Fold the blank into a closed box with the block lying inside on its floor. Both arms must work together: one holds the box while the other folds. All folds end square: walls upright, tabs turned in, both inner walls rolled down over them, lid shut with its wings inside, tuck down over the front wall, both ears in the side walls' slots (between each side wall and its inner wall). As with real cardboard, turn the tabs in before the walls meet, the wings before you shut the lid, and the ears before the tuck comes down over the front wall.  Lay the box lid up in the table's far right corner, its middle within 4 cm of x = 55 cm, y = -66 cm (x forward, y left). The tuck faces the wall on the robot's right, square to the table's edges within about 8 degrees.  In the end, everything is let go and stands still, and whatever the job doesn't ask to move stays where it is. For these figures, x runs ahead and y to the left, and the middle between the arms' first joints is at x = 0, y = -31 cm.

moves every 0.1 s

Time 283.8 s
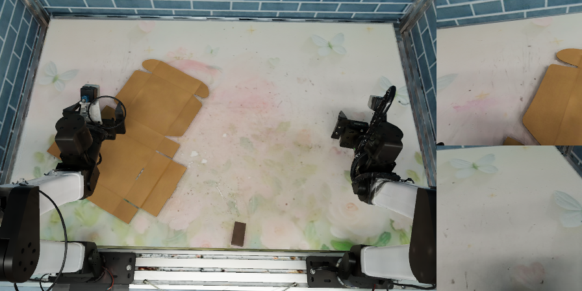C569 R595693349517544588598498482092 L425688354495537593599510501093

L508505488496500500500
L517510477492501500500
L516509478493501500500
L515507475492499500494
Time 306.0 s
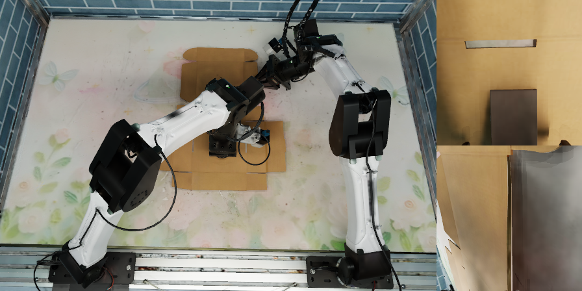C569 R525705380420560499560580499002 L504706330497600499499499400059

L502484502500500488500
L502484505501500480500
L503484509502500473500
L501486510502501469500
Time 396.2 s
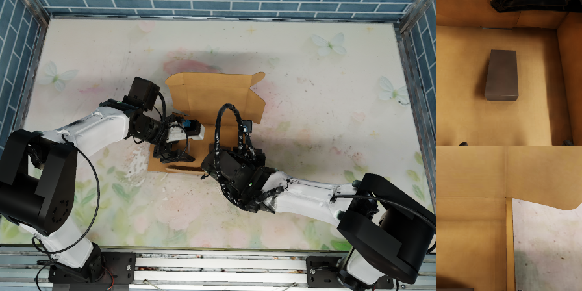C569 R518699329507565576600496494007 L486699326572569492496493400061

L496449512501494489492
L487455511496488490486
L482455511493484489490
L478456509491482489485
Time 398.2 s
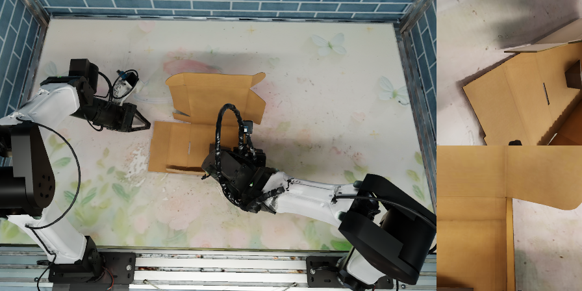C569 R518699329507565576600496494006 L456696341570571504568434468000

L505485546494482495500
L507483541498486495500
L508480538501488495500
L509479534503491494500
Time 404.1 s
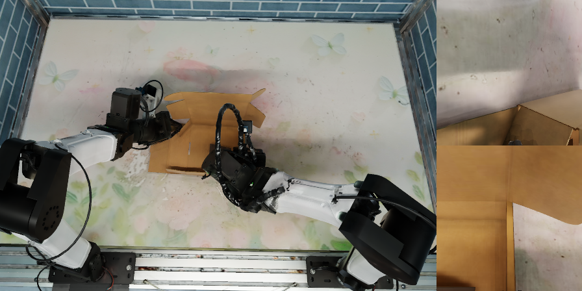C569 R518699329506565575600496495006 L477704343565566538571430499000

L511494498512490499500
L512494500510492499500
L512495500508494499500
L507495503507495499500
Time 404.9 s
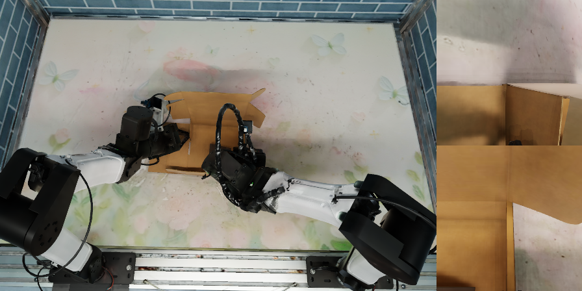C569 R518699329506565575600497495006 L481705338563563546571430499000

L482493491504498499500
L477494479502500500500
L475495474501502500500
L476498470499504500500
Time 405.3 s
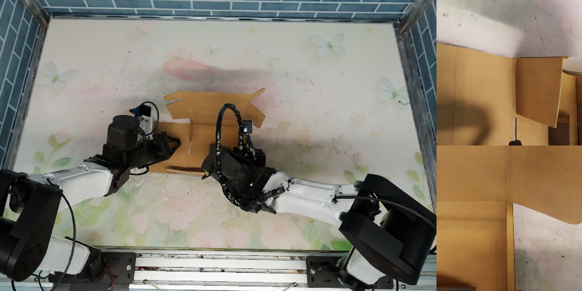C569 R518699329506565575600497495006 L475703331563562547570429499000

L478503464497506501500
L479506460495507501500
L479507457495508501500
L484507466495507501500
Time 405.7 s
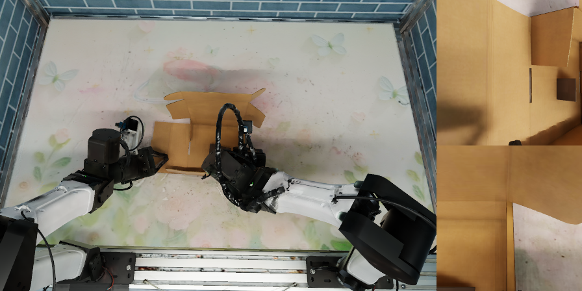C569 R518699329506565575600497495006 L468702320565563542570429498000

L488508464496506501500
L491508459496505501500
L492508461497504501500
L499506473497503501500
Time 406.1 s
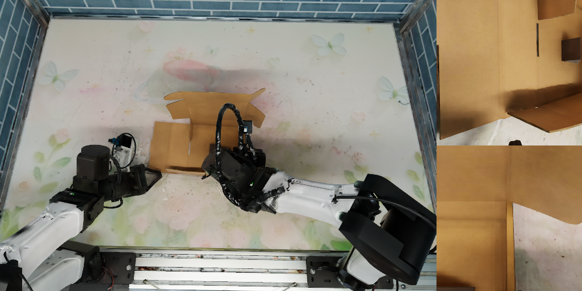C569 R518699329506565575600497495006 L465703309567564539570429497000

L506505484497502501500
L516505493497501501500
L523503499
L523502506499497501500
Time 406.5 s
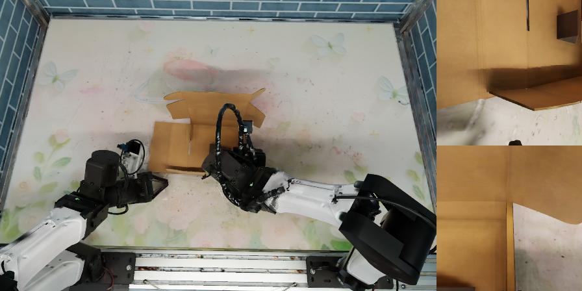C569 R518699329506565575600496495006 L470704304568566532570429495000

L521500511501495501500
L512498518502494500500
L505495524503494500500
L500494531504494499500
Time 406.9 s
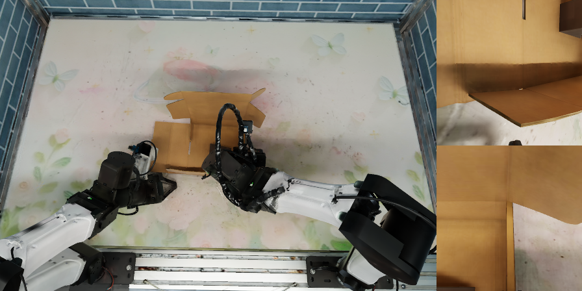C569 R518699329506565575600496495006 L475706304567567531571430497000

L500492535505496499500
L502492536505497499500
L506492535505498499500
L511491532505500499500
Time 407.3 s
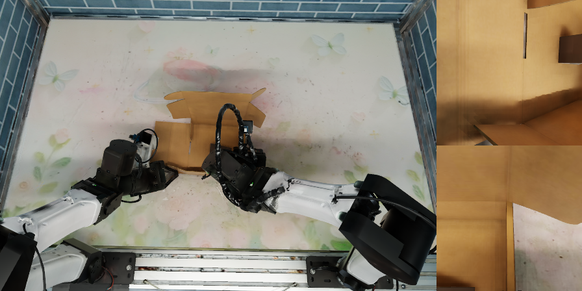C569 R518699329507565576600496495006 L475705312566568533572430500000

L514492531505500499500
L515492528505500499500
L516494524505499499500
L512495517504499500500
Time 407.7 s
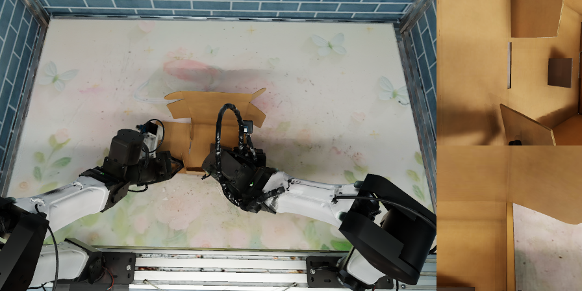C569 R518699329507565576600496494006 L479704317567567533571430499000

L507496513504498500500
L503497511503498500500
L503497510503498500500
L491496506503498500500
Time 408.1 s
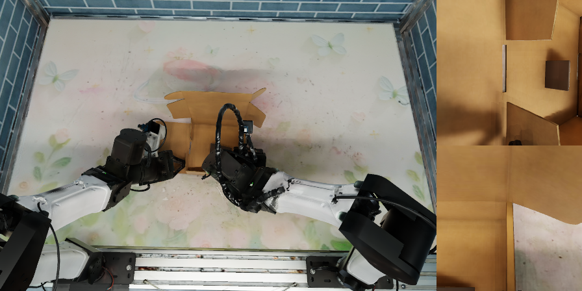C569 R518699329507565576600496494006 L480704318566567534571430499000

L481494502503498500500
L468496499500501503514
L458503495497504508509
L469508493495506508506
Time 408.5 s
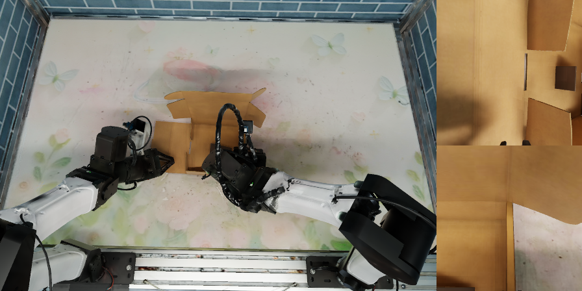C569 R518699329507565576600496494006 L470703319564569536573432501010

L470505496493510511509
L469501500492512512511
L468500504492511512507
L473504503491511511507
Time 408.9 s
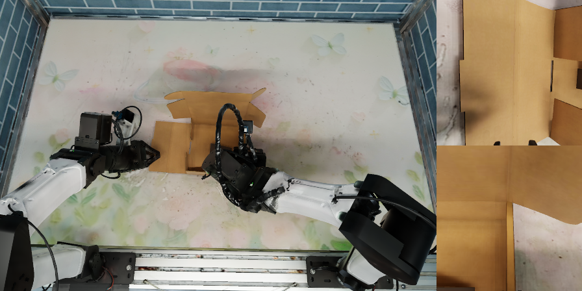C569 R518699329507565576600496494006 L461701322558576529580440499020

L479507499490510510507
L482506502491508508500
L486505503494506507500
L490508504496504505500
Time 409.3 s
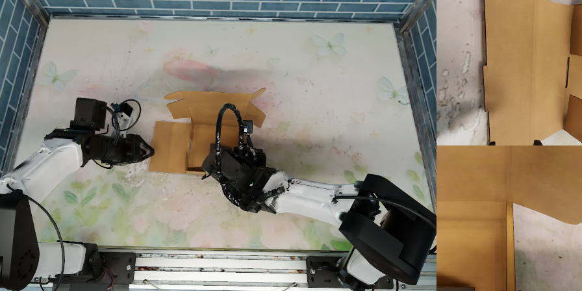C569 R518699329507565576600496494006 L457701324555581520583445496025

L493510505497502504500
L494511508497501503500
L494509511
L494508513
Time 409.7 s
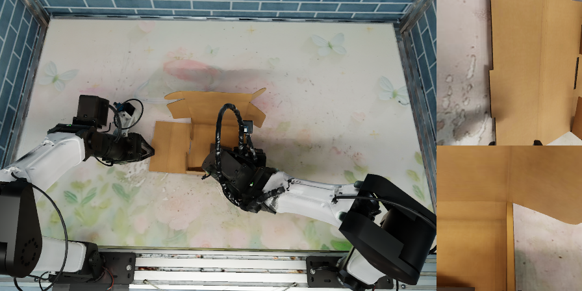C569 R518699329507565576600496494006 L457703325554582516584446496025

L494508513
L495508512
L495507510
L495505509
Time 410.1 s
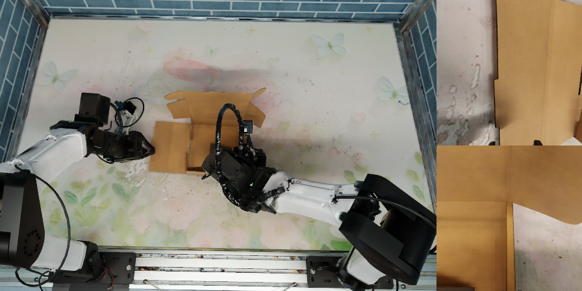C569 R518699329507565576600496494006 L457704326554583515584446497025

L495504509
L495504509
L495503508
L495503507
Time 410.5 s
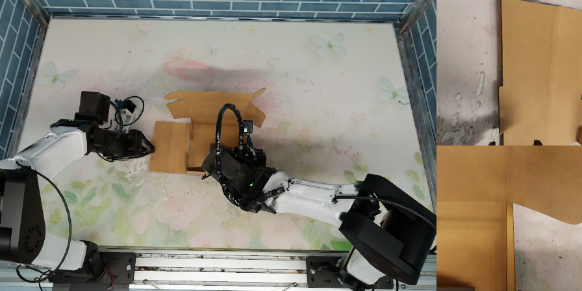C569 R518699329507565576600496494006 L456705327553583516584447497025

L497502504
L498501502
hold
hold
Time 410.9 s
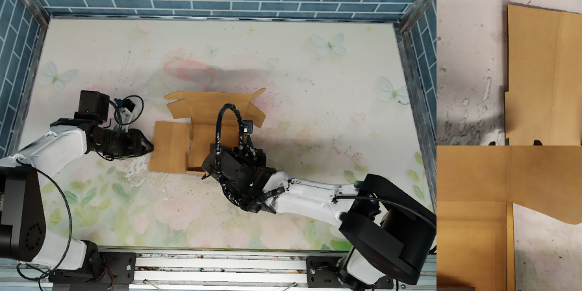C569 R518699329507565576600496495006 L455705328553584516585447496025

hold
L504492503501496498495
L509484506502492496495
L516473512504486492486
L522464516506482489489
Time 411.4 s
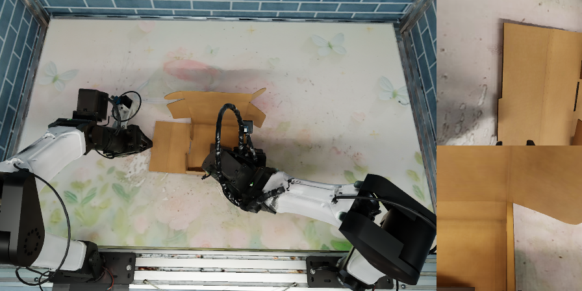C569 R518699329507565576600496495006 L457701331553581523583445502013

L529465517507479487493
L533472515505477486500
L534480514504475486500
L534482516505474485500
